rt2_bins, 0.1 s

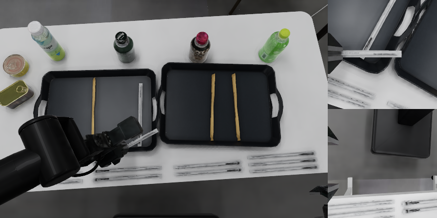R 236 -414 104, -2 31 -95, 100 8 0, 60. L 395 133 75, 15 -28 -95, -88 -48 0, 7. Camera 300 3 869, 26 1 -96, 0 -100 -1

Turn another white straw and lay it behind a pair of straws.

0 128 128 128 128 128 128 111 120 128 126 127 129 113 243
